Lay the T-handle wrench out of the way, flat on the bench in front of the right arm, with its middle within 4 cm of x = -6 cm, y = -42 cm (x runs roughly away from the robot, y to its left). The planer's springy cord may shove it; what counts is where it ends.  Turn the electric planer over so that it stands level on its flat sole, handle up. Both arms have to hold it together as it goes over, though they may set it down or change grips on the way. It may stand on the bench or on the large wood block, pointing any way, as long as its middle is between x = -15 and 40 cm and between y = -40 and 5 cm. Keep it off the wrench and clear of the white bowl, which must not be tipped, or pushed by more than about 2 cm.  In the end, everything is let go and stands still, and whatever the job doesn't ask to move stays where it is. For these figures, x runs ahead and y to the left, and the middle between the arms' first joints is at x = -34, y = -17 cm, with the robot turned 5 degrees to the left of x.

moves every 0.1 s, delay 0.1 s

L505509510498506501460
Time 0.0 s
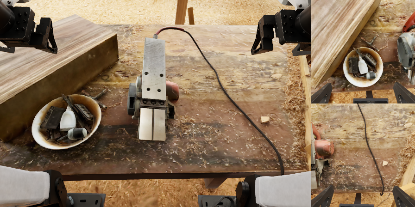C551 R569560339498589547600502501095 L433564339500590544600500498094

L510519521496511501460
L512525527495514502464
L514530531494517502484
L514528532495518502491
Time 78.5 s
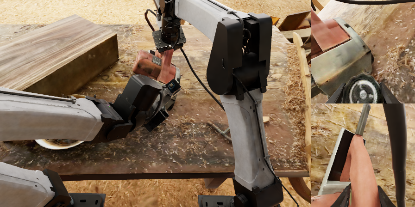C551 R512603400501590543595486527043 L505615341542558570564535432051

R504503490496506474490 L502505494499507479490
R508503488498506476490 L503505494499508482490
R515500488498506483490 L506502494501509488490
R522497488498507489490 L510499494502510494490
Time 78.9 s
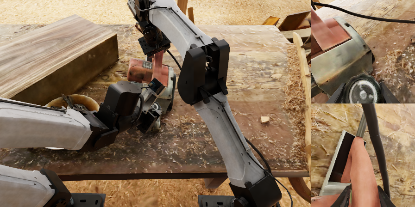C551 R505606400518589543590468529043 L502617340551552569572519433051

R525495491497508494490 L510497495503509497490
R524496492497507495490 L509497496503508499490
R523496492497507495490 L508497497503507499490
R522496493497507496490 L508497497503506499490
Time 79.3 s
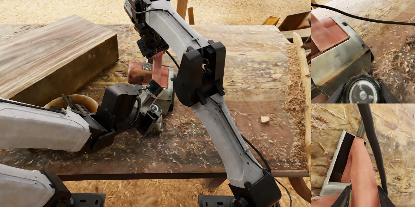C551 R505606399523587543588463529043 L502618339554551567571515431051

R522496493497507496490 L508497497503506499490
R522495493497507496490 L507497497503506499490
R522495493497507496490 L507497497503506499490
R522495493498507496490 L507497498503506499490
R521495493498507496490 L506497498503505499490
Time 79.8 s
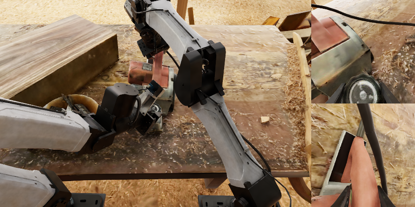C551 R505606399523587543588463529043 L503618339555550566570515430051

R520495494498507496490 L506497498503505499490
R520495494498506496490 L505497499503505500490
R518495494498506496490 L505497499503504500490
R516495495499505496490 L504497500503503500490
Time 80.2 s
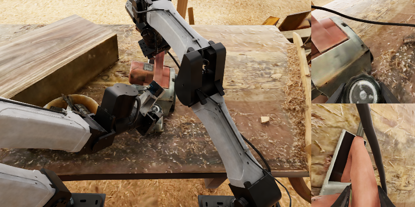C551 R507606398524588541588462528042 L503618339557550565568515429051

R512495496499504497490 L502497500502502500490
R510495497500503497490 L501497501
R508495497500502497490 L501497501
R507495498500502498490 L500497502
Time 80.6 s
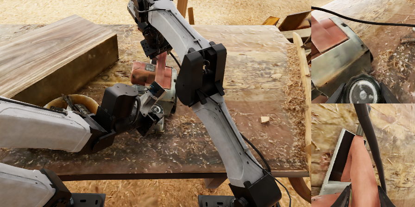C551 R509607398526588540589462526042 L504618338559549564567515427051

R506495498 L500497502
R504495498 L500497502
R503495498 L500497502
R501495499 L500497502
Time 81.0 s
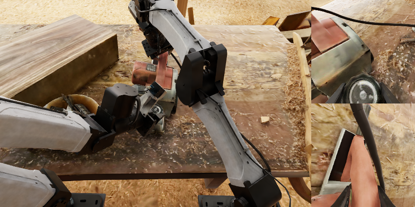C551 R510607398527588539589462524042 L504618338559549564566515427051

R501495499 L499497502
R500495499 L499497502
R500495499 L499497502
R500496499 L499497502
R500496499 L499497502
R500496499 L499497502
R500496499 L499497502
R500496499 L499497502
R500496499 L499497502
R500496499 L499497502
R500496497501499499514 L498498503502499498490
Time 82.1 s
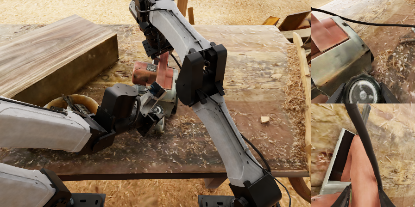C551 R511607397528588538589461524042 L504618338559549564566515427051

R500496494501499499506 L496499503501499495490
R500497494501499499505 L496499503501499495490
R493498495504502505509 L497500502501500494490
R488496498507503509511 L497499503501499492490
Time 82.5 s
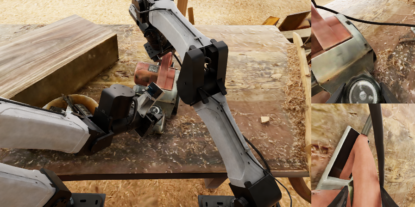C551 R513607396534587537584455529049 L504618338561549563566514426051

R483495503510502512520 L494499506501497490490
R478496508513503514514 L494499507501497490490
R500500500500500500508 L500500500500500500490
R500500500500500500500 L500500500500500500490
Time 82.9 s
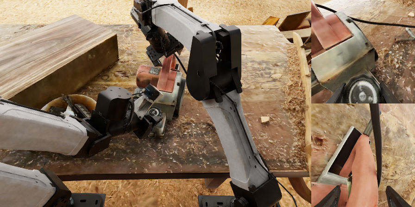C551 R516606392537585537581451532073 L503619336565546560564510424051

hold
R496504501503504504500 L498501502
R495504502504505505500 L498501503
R495505502504506506500 L498501503
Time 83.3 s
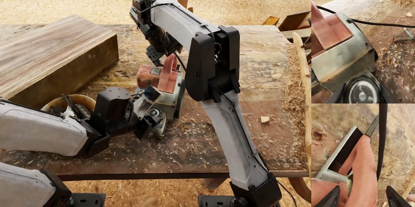C551 R516605392539585536577449538074 L504619336565547560563510423051

R495505502504506506500 L498501503
R495505502504506507500 L498501503
R495505502504506507500 L498501503
R495505502503506506500 L498501503
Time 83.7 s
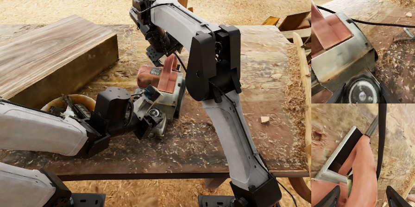C551 R516605391539584537577448537074 L504619335565547560563510423051

R495504502502505506500 L498501503
R495504503502503505500 L498500503
R495504503501502504500 L498500503
R494504503501501504500 L498500503
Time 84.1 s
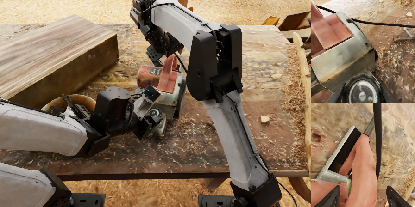C551 R517605391539585536579449534074 L504619335565547559563510423051

R495503504501500504500 L498500503
R494502504501500503500 L498500503
R494503504501500503500 L498500503
R495502504501500503500 L498500503
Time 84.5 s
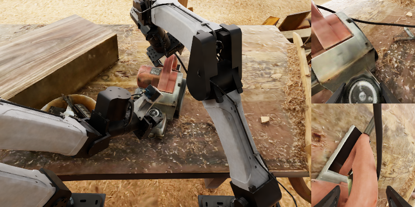C551 R517606391539585536580450533074 L504619335565547559563510423051

R495502504 L498500503
R495501504 L498500503
R495501504 L498500503
R495501504 L498500503
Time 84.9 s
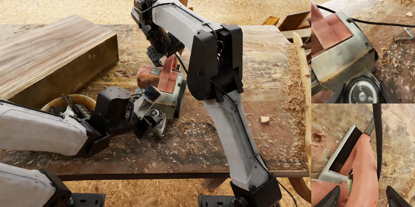C551 R517606391538586535581451533074 L504619335565547559563510423051

R496501503 L498500503
R496500502 L498500503
R497500502 L498500503
R498500502 L498500503500498500535
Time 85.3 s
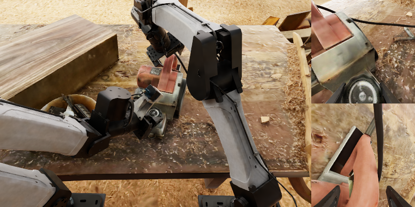C551 R516606391537586535581452533074 L504619335565547559563510423051

L498500503500498500535
L499499503499498499529
L504492502500499494500
L506489502500500492500
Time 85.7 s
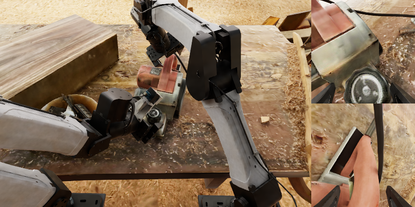C551 R516606392537586536581452533074 L501622336560552561564515424085

L507488502500500492500
L507490501500501493500
R498488493502500499500 L500484494499501496500
R495477485503500498500 L492478488498501499500
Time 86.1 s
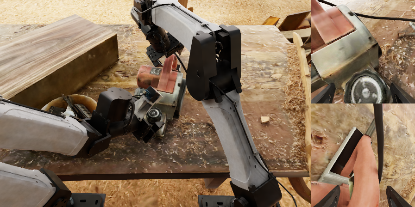C551 R516606392537586536581452533074 L502621336562550561564512424085

R494466476504500496500 L484473483497501502500
R493454468505499496500 L479477480494500505500
R502442456506499494500 L470482481489500510500
R514435448507499493500 L464484481484500515500
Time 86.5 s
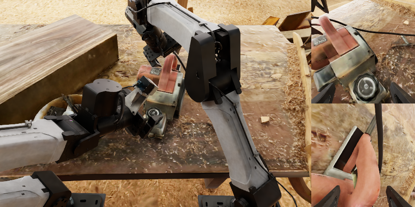C551 R513602387539584538580449531074 L499607333564545562565512425085

R526431445510501492500 L459480482482501518500
R532430447512501492500 L458479480480502519500
R525448465511501493500 L468498478482504517500
R516467481507501495500 L480515477484505513500
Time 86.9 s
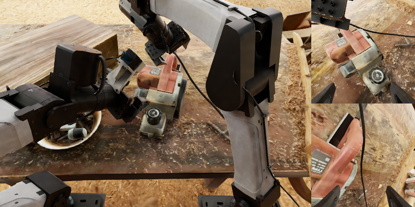C551 R518585371543579543576442529074 L489592334557555561567512427085

R509485493504501496500 L490526477487505509500
R506494495502501496500 L493521483491504507500
R506494496502500496500 L495513489495502504500
R505494496501500497500 L496510492496502504500
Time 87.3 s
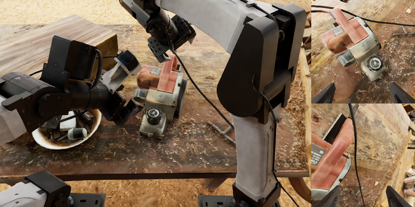C551 R519580369545577546576440526074 L486595330554564554564510424085

R504494496 L497507494497501502500
R502493496 L498504496
R501494497 L499502498
R501494498
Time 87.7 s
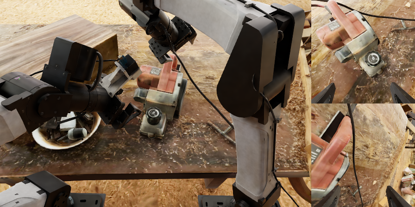C551 R520580368547575546574438526074 L485597328554567551563509423085

R502495498
R501496499
hold
hold
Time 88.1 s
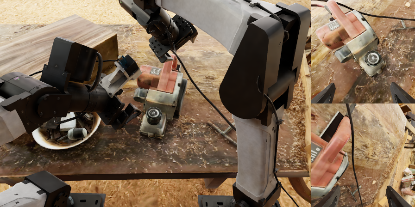C551 R521579368547575547574438526074 L485597328554567551563509422085

hold
hold
hold
hold
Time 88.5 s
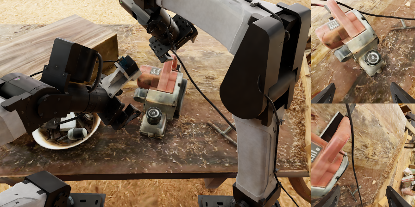C551 R521579368547575547574438526074 L485597328554568551563509422085

hold
hold
hold
hold
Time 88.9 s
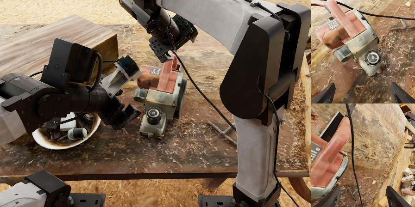C551 R521579368547575547574438526074 L485597328554568551563509422085

hold
hold
hold
hold
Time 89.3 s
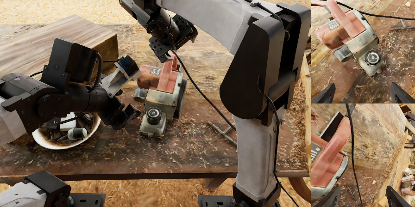C551 R521579368547575547574438526074 L485597328554568551563509422085

done
